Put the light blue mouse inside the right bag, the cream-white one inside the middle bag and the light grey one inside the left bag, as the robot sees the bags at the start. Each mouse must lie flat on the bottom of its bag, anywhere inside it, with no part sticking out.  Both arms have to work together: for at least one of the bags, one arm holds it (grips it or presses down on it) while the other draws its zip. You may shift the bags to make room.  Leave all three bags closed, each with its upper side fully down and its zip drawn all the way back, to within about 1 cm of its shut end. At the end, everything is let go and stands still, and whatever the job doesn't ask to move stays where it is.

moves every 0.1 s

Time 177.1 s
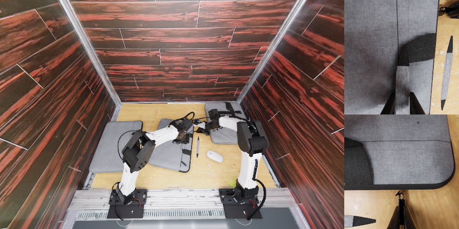C551 R551696366442581511519501598008 L525689341527595517595477477018

R511498506498499495492 L491510491496502504490
R511497505498499495492 L491510491496502505490
R509498502498499495492 L491510491496502505490
R508498499498500495492 L491510491496502504490
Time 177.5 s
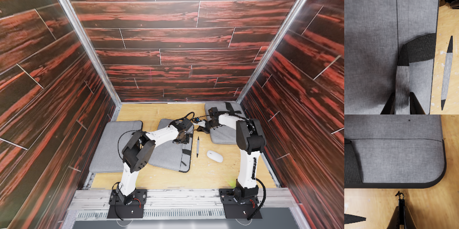C551 R553696369444582510518501598008 L525689341527595517595477477018

R508498497498500496492 L491510491496502505490
R508498496498500496492 L491510491496502505490
R507498495498500497492 L491510491496502504490
R507498495498501497492 L491510491496502505490
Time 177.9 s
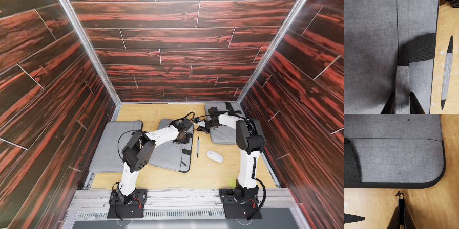C551 R553696369444582510517500598008 L525689341527595517595477477018

R507498495498501497492 L491510491496502505490
R507498495498501497492 L491510491496502504490
R506497496499501497492 L491510491496502504490
R506497497 L491510491496502504490
R505497498 L491510491496502505490
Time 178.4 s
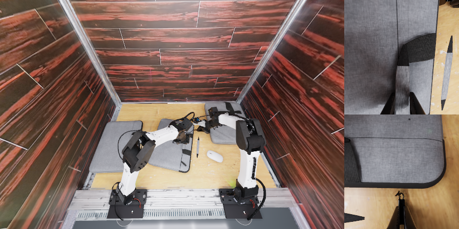C551 R553696369445583509517500599008 L525689340527595517594477476018

R505497498 L491510491496501505490
R504497498 L491510491496501504490
R503497499 L490510492496501505490
R501497500 L490510493496500505490
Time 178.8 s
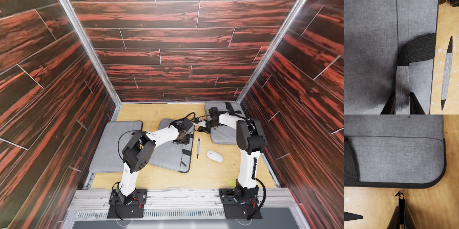C551 R554696368447584509518501598008 L525689340528595517594477474018

R500497500 L489510493496500505490
R499498501 L489510493495499505490
R498498501 L489510493495499505490
R498498501 L488510494495499505490
R498498501 L488510494496499505490
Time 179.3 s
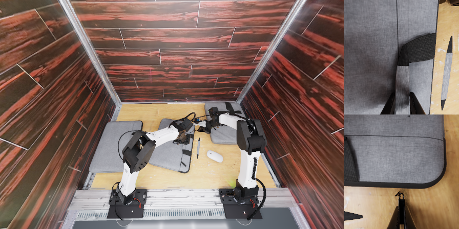C551 R555696368448585509518501598008 L526689340528595517594477474018

R498498501 L488510494495499505490
R498498500 L488510494495499505490
R498498500 L488510494496498505490
R498498500 L488510494496498505490
R498499501 L488510494496498505490
R498499501 L488510494495498505490
R500498509500497501492 L488510494495498505490
R503498517500495500492 L488510494495498505490
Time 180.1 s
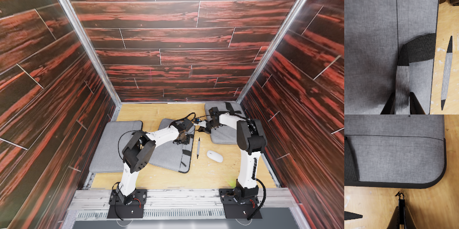C551 R555696368448585508518501598008 L526689340528595516593477473018

R505498523501493501492 L488510494495498505490
R504500526501491502492 L487511494495498505490
R502501523501490503492 L486512494495498505490
R500501522501489503492 L486512494495498506490
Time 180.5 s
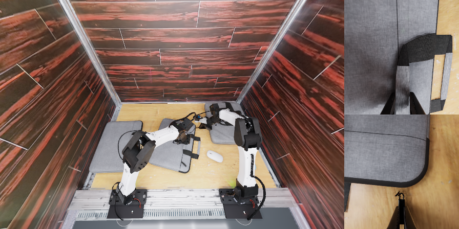C551 R558696375449586505512502599008 L526689339529594516593476473018

R498501521501489504492 L486512494495498506490
R496501522502489504492 L486512494495498506490
R494501522502490505492 L486512494495498506490
R492500521503491506492 L486512494495498506490
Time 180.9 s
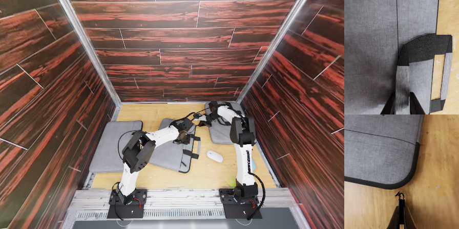C551 R558696380449586501504502600008 L527689340529594516593476472018

R488501521504492507492 L486512494495497506490
R485501521505493508492 L485513493495497506490
R481501521506494509492 L485513493495497506490
R478501520506494510492 L485513493494497506490
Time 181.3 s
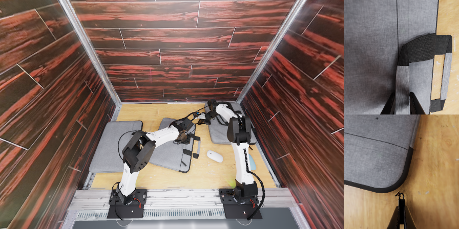C551 R556695384448586499498500600008 L527689340529594518593477472018

R475501518507493511492 L485513492494497506490
R471501519509492513492 L485513492494497506490
R467501517510492514492 L485513492494497506490
R464500517511491515492 L485512492494498506490
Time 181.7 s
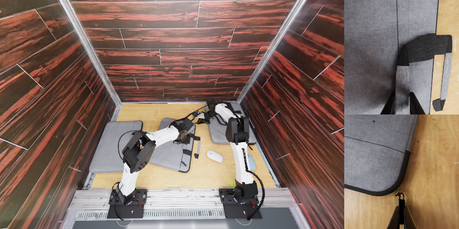C551 R555695386448585499497500600008 L527689340529594518593477472018

R461500518512490516492 L485512492494498505490
R459500518513489517492 L485512492494498506490
R461500516511489517492 L486512492494498505490
R460498516512489517492 L487511492494499505490
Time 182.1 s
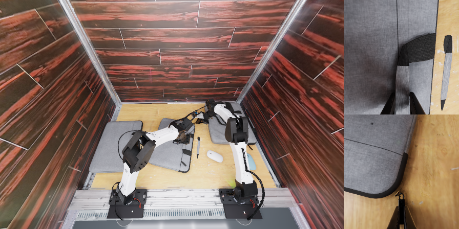C551 R553696387446584500496498600008 L526689340528594517594477474018

R458497516512489517492 L488511492495499505490
R457496516512489518492 L488510492495499505490
R455496516512488518492 L489510492495500505490
R453495516512488518492 L489510492495500505490
